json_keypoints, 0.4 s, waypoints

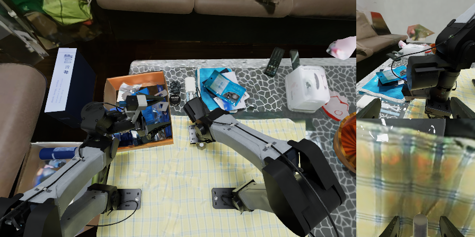R 231 -98 14, 11 0 -99, 8 -100 1, 49. L 257 36 218, 26 -97 -1, -97 -26 1, 84. Camera 51 -5 698, 36 -1 -93, -1 -100 0
{"right": {"points": [218.1, -97.9, 133.1, 228.1, -63.2, 13.5, 233.8, -132.2, 14.0]}, "left": {"points": [225.8, 151.8, 218.5, 206.9, 22.4, 218.5, 307.2, 49.5, 217.2]}}

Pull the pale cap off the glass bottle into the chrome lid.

{"right": {"points": [222.0, -95.7, 136.8, 233.8, -60.9, 17.5, 239.4, -129.1, 17.8]}, "left": {"points": [225.8, 151.8, 218.4, 206.5, 22.3, 218.5, 307.7, 49.6, 217.1]}}
